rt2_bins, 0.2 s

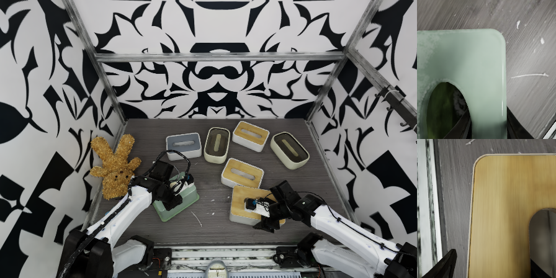R 130 -130 71, 6 56 -83, 99 -17 -4, 71. L 208 191 80, 19 -31 -93, -84 -54 1, 36. Camera -120 70 886, 63 -1 -78, -1 -100 1

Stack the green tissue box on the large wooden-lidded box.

0 128 129 127 128 128 129 169 135 130 145 128 128 122 200
